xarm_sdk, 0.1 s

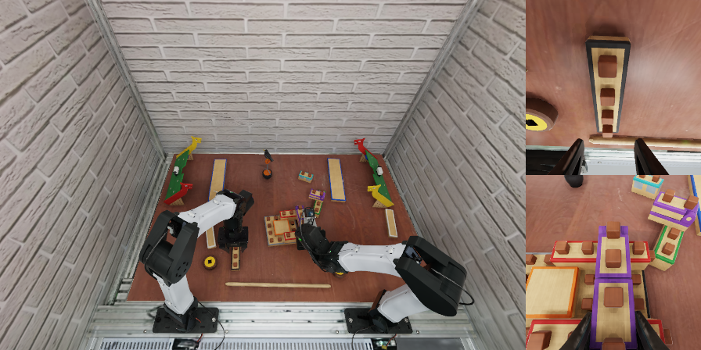R 293 -99 67, 78 9 -62, 12 -99 1, 38. L 214 162 64, -24 0 -97, 4 -100 -1, 44. Camera -118 65 903, 63 0 -78, 0 -100 0
right.set_servo_cartesian([293.3, -98.5, 67.1, 179.4, -51.6, 7.5])
right.set_gripper_position(350)
left.set_servo_cartesian([214.3, 161.7, 63.8, -179.6, 14.1, 2.4])
left.set_gripper_position(399)

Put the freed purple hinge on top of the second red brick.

right.set_servo_cartesian([287.0, -98.4, 83.4, 180.1, -51.7, 7.1])
right.set_gripper_position(351)
left.set_servo_cartesian([214.2, 161.7, 63.8, -179.7, 14.2, 2.4])
left.set_gripper_position(404)
